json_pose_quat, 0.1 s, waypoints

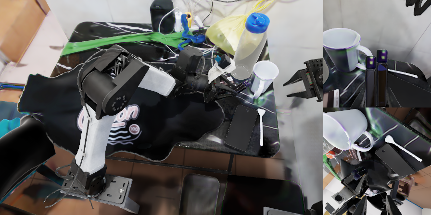R 332 -213 182, 15 52 -84, -82 -40 -40, 28. L 368 -74 92, 9 -95 -30, -97 -15 18, 29. Camera -81 10 727, 47 18 -86, 21 -97 -9
{"right": {"position": [0.332, -0.213, 0.182], "rotation": [0.274, -0.835, 0.473, 0.063], "gripper": 0.028}, "left": {"position": [0.368, -0.074, 0.092], "rotation": [0.437, 0.647, -0.483, 0.396], "gripper": 0.029}}

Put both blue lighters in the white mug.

{"right": {"position": [0.329, -0.208, 0.198], "rotation": [0.278, -0.771, 0.546, 0.175], "gripper": 0.036}, "left": {"position": [0.363, -0.103, 0.141], "rotation": [0.482, 0.531, -0.501, 0.483], "gripper": 0.022}}
